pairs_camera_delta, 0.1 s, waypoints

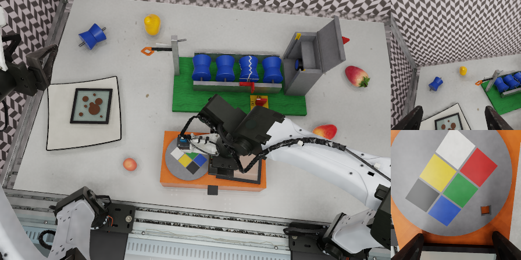R 48 65 730, -27 30 92, 8 -94 33, 82. L -294 -155 513, 28 -74 60, 95 29 -9, 70. Camera 799, 1 -33 -94

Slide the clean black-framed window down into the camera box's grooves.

R: position x=+30 y=+18 z=+2 rotation rx=-0.4 ry=-2.1 rz=-13.2 grip=+1 | L: position x=+0 y=+0 z=-1 rotation rx=-0.3 ry=-0.1 rz=+0.4 grip=-1
